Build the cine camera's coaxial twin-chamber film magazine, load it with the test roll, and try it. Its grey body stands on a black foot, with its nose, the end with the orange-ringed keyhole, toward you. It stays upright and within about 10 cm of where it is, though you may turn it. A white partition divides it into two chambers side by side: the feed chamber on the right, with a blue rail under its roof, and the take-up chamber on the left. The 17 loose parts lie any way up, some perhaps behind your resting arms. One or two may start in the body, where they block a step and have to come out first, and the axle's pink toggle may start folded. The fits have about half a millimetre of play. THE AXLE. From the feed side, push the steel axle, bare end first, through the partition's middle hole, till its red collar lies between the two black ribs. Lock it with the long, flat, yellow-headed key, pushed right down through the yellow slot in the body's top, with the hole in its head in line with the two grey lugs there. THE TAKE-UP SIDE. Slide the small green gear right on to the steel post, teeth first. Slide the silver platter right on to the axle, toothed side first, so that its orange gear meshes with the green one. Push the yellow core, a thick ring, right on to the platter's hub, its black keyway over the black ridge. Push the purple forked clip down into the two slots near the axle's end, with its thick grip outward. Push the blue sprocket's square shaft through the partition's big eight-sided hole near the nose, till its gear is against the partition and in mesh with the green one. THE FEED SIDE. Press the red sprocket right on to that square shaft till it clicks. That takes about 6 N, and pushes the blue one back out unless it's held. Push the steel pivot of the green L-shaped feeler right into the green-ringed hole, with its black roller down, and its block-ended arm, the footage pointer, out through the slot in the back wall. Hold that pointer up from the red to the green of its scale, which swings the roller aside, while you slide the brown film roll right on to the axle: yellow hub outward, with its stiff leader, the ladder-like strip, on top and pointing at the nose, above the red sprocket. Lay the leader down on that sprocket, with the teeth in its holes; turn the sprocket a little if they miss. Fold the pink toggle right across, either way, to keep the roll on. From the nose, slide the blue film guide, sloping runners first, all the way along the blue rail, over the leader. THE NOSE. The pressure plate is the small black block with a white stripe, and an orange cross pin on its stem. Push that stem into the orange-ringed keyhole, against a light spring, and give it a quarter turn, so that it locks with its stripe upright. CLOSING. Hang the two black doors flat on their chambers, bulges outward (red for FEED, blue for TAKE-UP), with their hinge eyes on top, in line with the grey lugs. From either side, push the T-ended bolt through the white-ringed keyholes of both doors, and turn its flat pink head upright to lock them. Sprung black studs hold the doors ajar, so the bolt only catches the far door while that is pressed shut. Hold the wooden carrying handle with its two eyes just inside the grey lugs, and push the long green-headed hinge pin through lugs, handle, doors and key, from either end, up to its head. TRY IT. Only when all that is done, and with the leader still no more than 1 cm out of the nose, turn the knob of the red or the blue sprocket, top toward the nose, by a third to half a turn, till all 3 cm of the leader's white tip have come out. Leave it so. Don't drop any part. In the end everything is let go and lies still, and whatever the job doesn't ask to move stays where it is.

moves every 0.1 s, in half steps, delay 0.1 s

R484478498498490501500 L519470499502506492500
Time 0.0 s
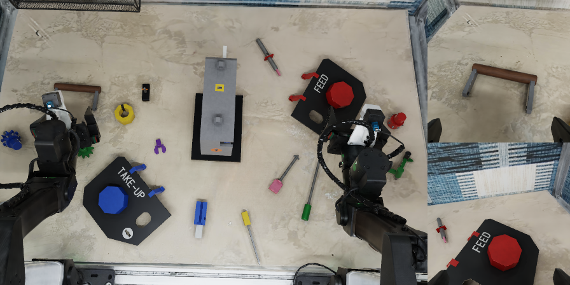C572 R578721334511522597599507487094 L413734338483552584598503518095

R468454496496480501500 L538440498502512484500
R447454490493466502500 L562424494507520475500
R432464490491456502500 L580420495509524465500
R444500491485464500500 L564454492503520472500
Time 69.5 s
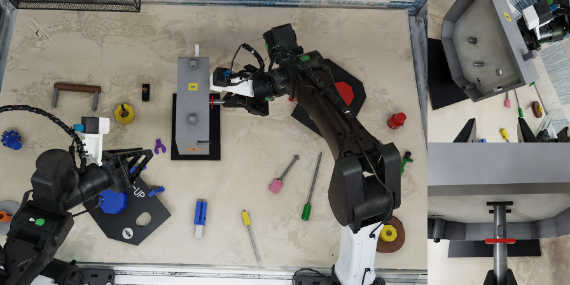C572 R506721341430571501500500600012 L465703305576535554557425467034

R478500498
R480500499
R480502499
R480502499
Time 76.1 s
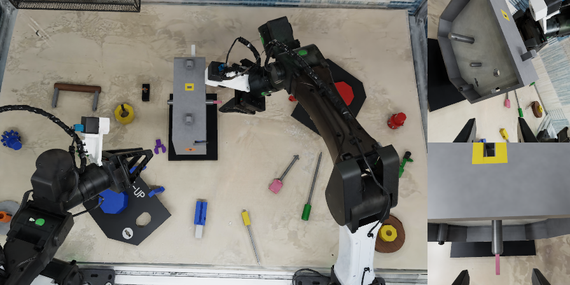C572 R504715341430571502501498600057 L465703305576535554557425467034

R496502499
R498504499
R498504499
R498504499
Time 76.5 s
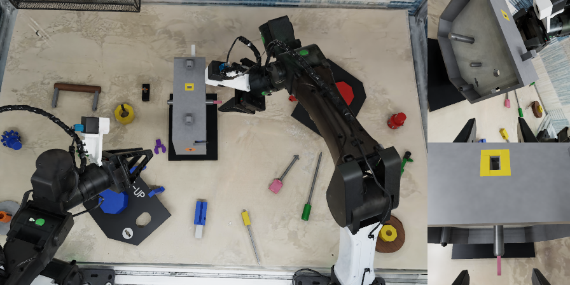C572 R504715341429571501500498600057 L465703305576535554557425467034

R499506502
R499506502
R500506500
R500504500
R500504500
R499504502
R499504502 L520468480490502499500
R500504500 L540436459479504501500
R500504500 L548408436470504502500
R500504500 L541406426464498505500
R500504500 L528446427451494514500
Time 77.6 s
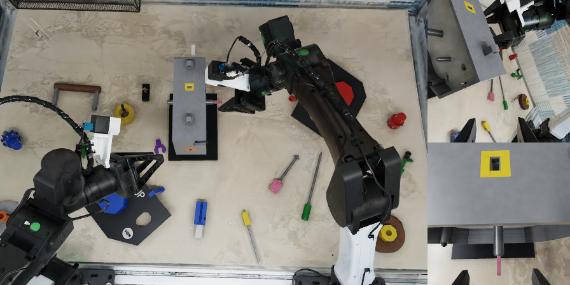C572 R504715341429571501500498600057 L474687296581536546553422467034

R500504500 L523480430440492521500
R500504500 L523508444436490529500
R500504500 L524524457435490532500
R500504500 L528536464439490535500
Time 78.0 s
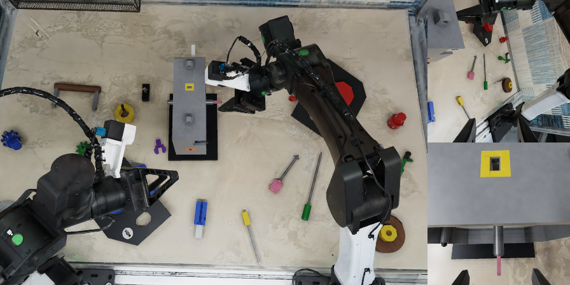C572 R504715341429571501500498600057 L482679286579551533558420484034

R500504500 L531536469443492536500
R500504500 L537538469449492536500
R500504500 L541538470453492537500
R500504500 L544546468455492538500
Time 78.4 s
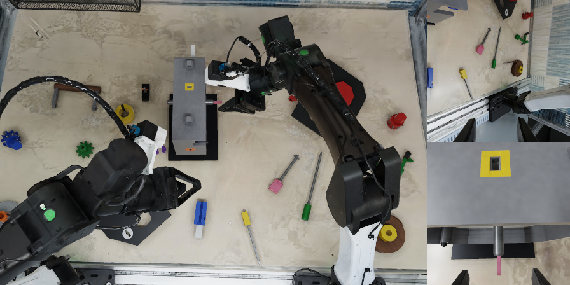C572 R504715341429571501500498600057 L492683282569570517571430503034

R500504500 L546552469456492540500
L544558468460490543500
L544562466461490545500
L521548475472490536500
